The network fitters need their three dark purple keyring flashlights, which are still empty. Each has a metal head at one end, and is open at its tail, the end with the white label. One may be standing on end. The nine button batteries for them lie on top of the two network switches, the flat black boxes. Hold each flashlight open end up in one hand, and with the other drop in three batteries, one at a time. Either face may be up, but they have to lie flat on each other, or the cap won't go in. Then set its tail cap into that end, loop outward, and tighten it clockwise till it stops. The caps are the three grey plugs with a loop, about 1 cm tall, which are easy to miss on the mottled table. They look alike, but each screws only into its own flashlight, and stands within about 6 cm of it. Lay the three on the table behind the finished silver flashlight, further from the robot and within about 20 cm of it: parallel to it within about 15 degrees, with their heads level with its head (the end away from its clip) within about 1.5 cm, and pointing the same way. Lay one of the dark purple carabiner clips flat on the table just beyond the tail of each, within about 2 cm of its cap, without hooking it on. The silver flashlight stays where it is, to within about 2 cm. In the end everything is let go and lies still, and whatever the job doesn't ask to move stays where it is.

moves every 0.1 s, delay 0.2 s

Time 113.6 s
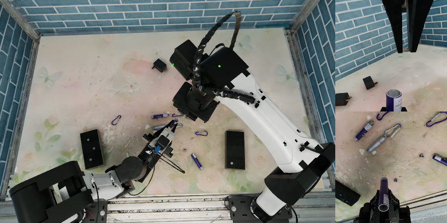C569 R509654304479597493583514446007 L503665304558495581580521444012

R488505495500501504494
R490496497501501505494
R491490498502500505494
R492490496501500505494
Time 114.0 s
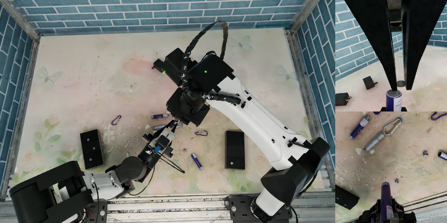C569 R506659303479597491582512444007 L503665304558495581580521444012

R493490495501500504494
R494490495501500504494
R495490496501500504494
R497491497501500504494
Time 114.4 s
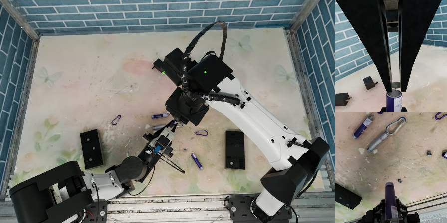C569 R505659303478597492582513444007 L503665304558495581580521444012

R499491498502500503494
R500493499
R500496499
hold
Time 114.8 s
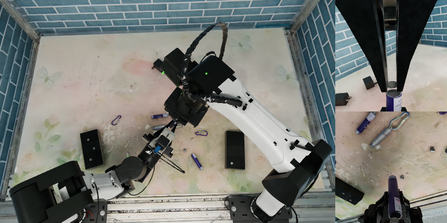C569 R503657303475597492581516444007 L503665304558495581580521444012

R500503500
R500503501
R500503501
R500503501
R500503500
R500503500
R500503500
R500502500
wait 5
R500504500
R500507500
R499508500
R499504500
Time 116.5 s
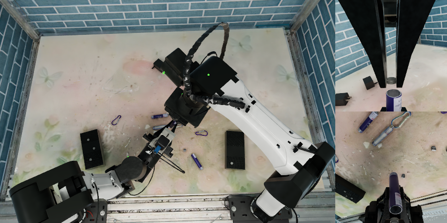C569 R503657302475596493581517444007 L503665304558495581580521444012

R498501501
hold
hold
hold
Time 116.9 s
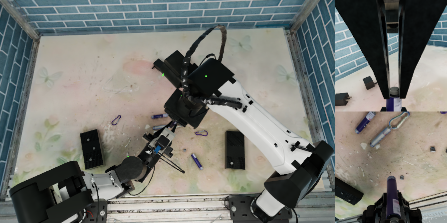C569 R503659302475597492581516444007 L503665304558495581580521444012

hold
R500499500500500500514
R500499500500500500508
R500499500500500500505
hold
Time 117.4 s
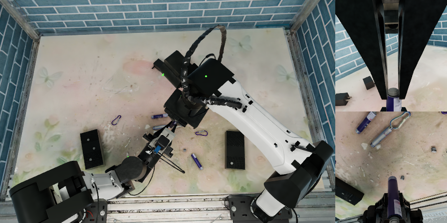C569 R503659302475596492581517444012 L503665304558495581580521444012

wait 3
R507493498
R513487496
R531488485500500497500
R547489476502500496500
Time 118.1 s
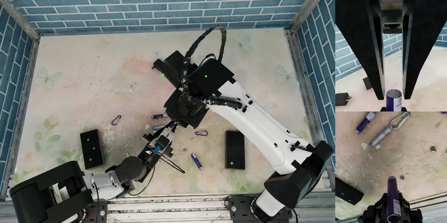C569 R503659302475597492581516444014 L503665304558495581580521444012

R561494467503500494504
R566498467503500493500
R562511470504499492505
R559522473503498491500
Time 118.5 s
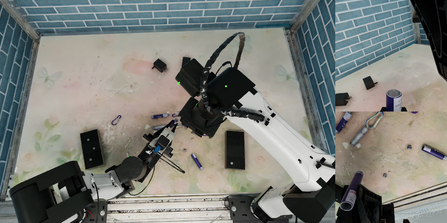C569 R516657294478597492581513444016 L503665304558495581580521444012

R553536477503498490500
R546543483504498491500
R538550488505498491500
R533554492506498492500
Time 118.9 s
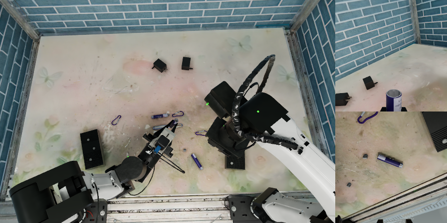C569 R534665283487599491582506443019 L503665304558495581580521444012

R529555496507498493500
R528555498507499493500
R524547501507499494500
R520540502507499495500
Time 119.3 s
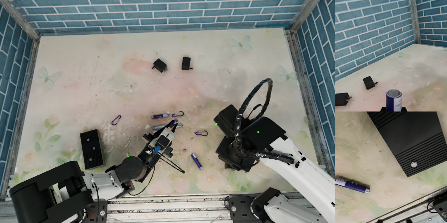C569 R545683276496600491583498444019 L503665304558495581580521444012

R512523507507499497500
R507511508507499499500
R504502509506499499500
R505501506504499499500
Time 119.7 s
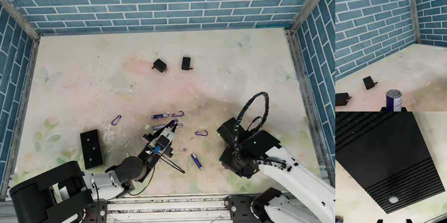C569 R550695274500600494583496445019 L503665304558495581580521444012

R507502503
R507502502
R506502501
R503500500
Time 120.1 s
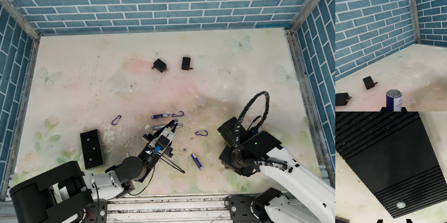C569 R550695276499600497583499445019 L503665304558495581580521444012

hold
hold
hold
hold
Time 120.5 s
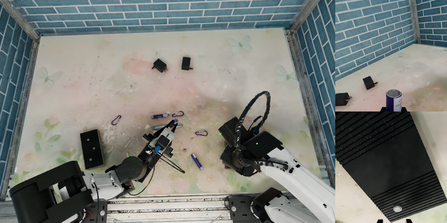C569 R551695276501600498584499445019 L503665304558495581580521444012

R501504499
R501507498
R501509499
R500509500
R499509502
R499507502
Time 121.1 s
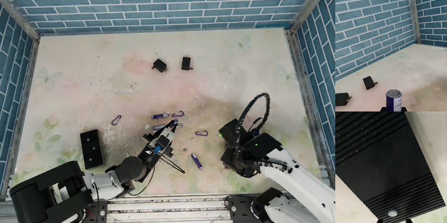C569 R552697275501600498584498445019 L503665304558495581580521444012

R498505502
R498503502
R499502501
R499502501
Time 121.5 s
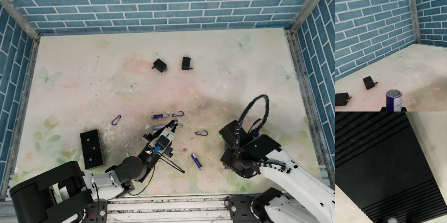C569 R552699275501600498584499445019 L503665304558495581580521444012

hold
hold
hold
hold
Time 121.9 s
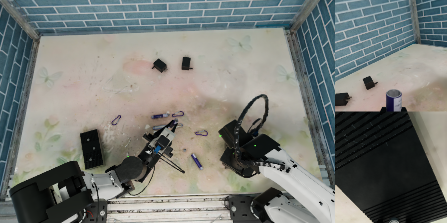C569 R552699275501600498584499445019 L503665304558495581580521444012

R499501500499501500480
R499501500499501500480
R499501500499501500493
R499501499499500500494
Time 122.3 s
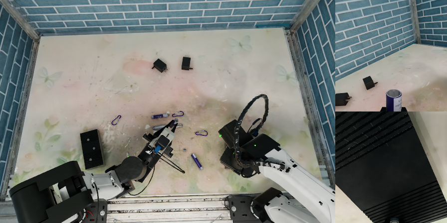C569 R552699276501600498584498445007 L503665304558495581580521444012

R499501499499500500494
R500501499
R499491500
R498482501
R491462506499501503494
R484445510500501505494
R479434511499500507494
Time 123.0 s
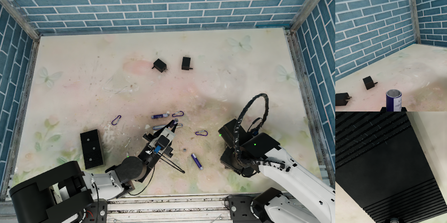C569 R552697276501600498584498445007 L503665304558495581580521444012

R478433506496500507494
R479435501493500506494
R479436498492500506494
R476437499492500507494
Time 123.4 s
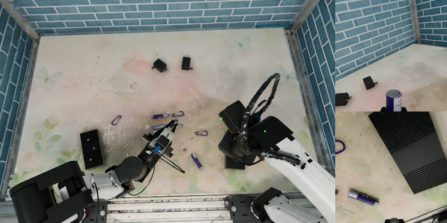C569 R545677284495600502583506445007 L503665304558495581580521444012

R474438500493500507494
R465447506495500510494
R458455510497500512494
R450472516496500511494
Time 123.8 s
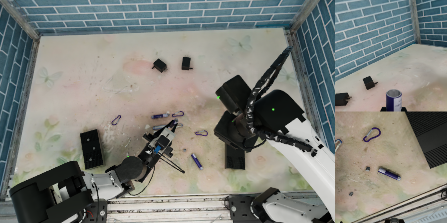C569 R537658289488599501583511446007 L503665304558495581580521444012

R444483521494501510494
R440495526493501508494
R439500527493501508494
R449506517495501506494
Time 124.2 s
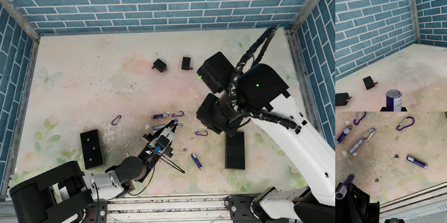C569 R522650297481598498583515446007 L503665304558495581580521444012

R459511506496501505494
R473511497498501505494
R480509495499501505494
R486506496500501505494
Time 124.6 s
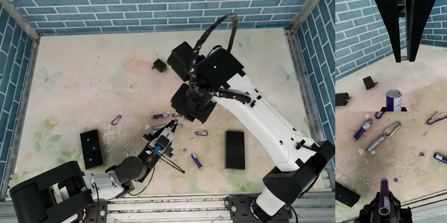C569 R508655304479597493582514445007 L503665304558495581580521444012

R489499496500501505494
R490493496501500505494
R491491496501500505494
R492491495500500504494
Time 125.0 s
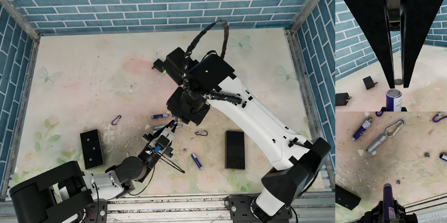C569 R506659304479597492582513444007 L503665304558495581580521444012

R493491494500500504494
R494492495500500504494
R496492497501500503494
R498493498
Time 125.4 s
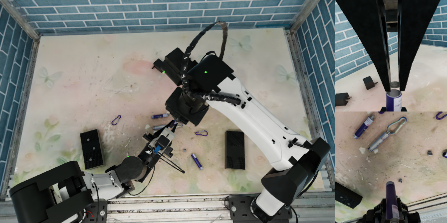C569 R504659303477597492581514444007 L503665304558495581580521444012

R500493499
R500495500
hold
hold
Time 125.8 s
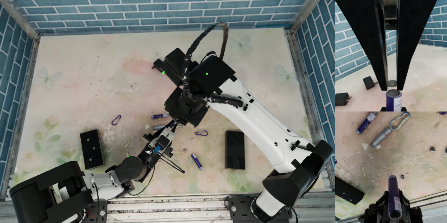C569 R504657303475597492581516444007 L503665304558495581580521444012

hold
R500503500
R499506500
R499506500
R500506499
R501505498
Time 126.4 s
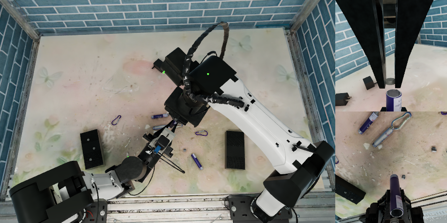C569 R503657303474596493581517444007 L503665304558495581580521444012

R502505498
R502504498
hold
hold
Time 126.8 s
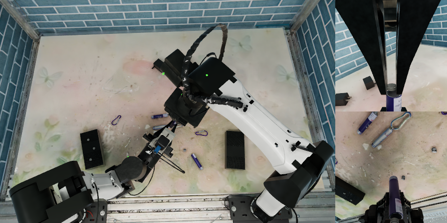C569 R503658303475596493581517444007 L503665304558495581580521444012

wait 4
R500500500499500500514
R500500500499500500508
R500500500499500500505
hold
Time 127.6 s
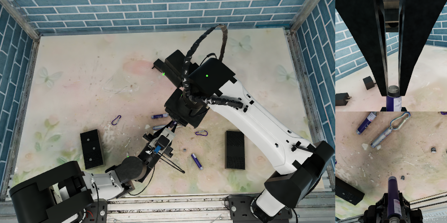C569 R503659302475596493581517444013 L503665304558495581580521444012

hold
hold
hold
hold
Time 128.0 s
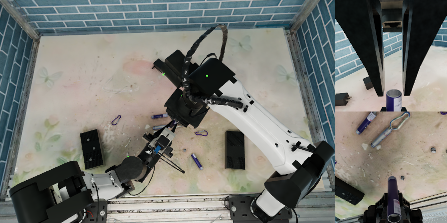C569 R503659302475596492581517444015 L503665304558495581580521444012

hold
hold
hold
L487501506499494501490
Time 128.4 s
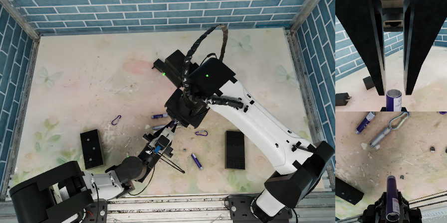C569 R504658302475596492581517444015 L503665304558495581580521444012

R500502501 L474503511499488502490
R500502501 L455506519498479503490
R499502501 L440510525496472505490
R499502501 L431512529496467505490
